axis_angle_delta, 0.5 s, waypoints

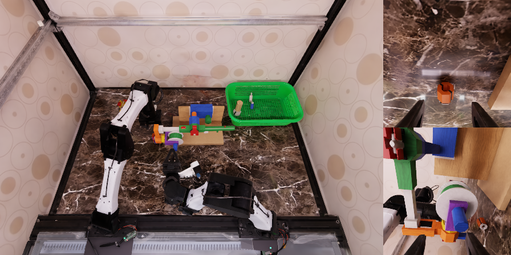R 263 61 139, 100 2 2, 2 -9 -100, 44. L 447 174 65, -9 -5 -99, 4 -100 4, 52. Camera -89 -15 912, 53 0 -85, 0 -100 0

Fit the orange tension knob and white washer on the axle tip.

right position: 0.2 -0.2 -1.3; rotation: -0.90 0.43 -0.04 2.1; gripper: 4.4
left position: -0.8 0.3 -0.9; rotation: 0.45 0.89 0.00 3.1; gripper: 5.2
